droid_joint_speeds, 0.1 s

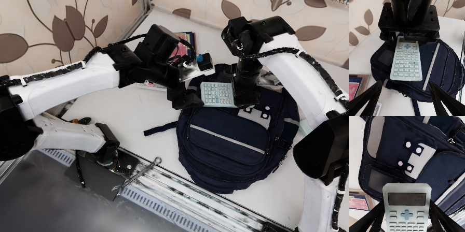R joints 47 126 125 -87 9 111, 312 -8 154, 15 -6 -99, -89 -44 -11, 78. L joints -26 61 46 -29 24 28, 249 109 189, 42 -65 -64, -87 -48 -9, 92. Camera -122 2 706, 44 22 -87, 43 -90 0

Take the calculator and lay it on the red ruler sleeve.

[0.00, 0.00, 0.00, 0.00, 0.00, 0.00, 0.31, 0.00, 0.01, 0.01, -0.01, 0.00, 0.03, 0.00]
